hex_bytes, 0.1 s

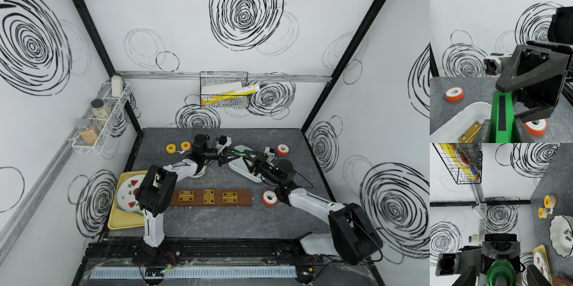R 157 660 480, -71 1 71, 0 100 -2, 49. L 118 660 486, 100 1 0, 0 -3 -100, 21. Camera 900, 2 77 64, 100 -2 0

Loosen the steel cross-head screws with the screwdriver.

8008008008008008007408007FF7E7800800800FFF
